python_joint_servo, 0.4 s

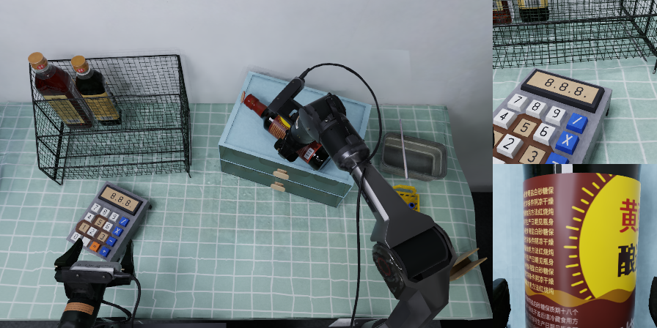R joints 24 107 -99 -8 66 -22, 416 -124 204, 34 3 -94, 72 -66 23, 80. L joints -4 1 1 -3 23 0, 174 290 153, 93 -3 -37, -4 -100 -2, 100. Camera -1 1 937, 43 -1 -90, 0 -100 1
right.servo_j([0.423, 1.860, -1.734, -0.136, 1.158, -0.382])
right.gripper.move(0.080)
left.servo_j([-0.065, 0.014, 0.012, -0.046, 0.402, 0.008])
left.gripper.move(0.100)

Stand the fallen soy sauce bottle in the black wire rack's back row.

right.servo_j([0.427, 1.903, -1.749, -0.151, 1.154, -0.354])
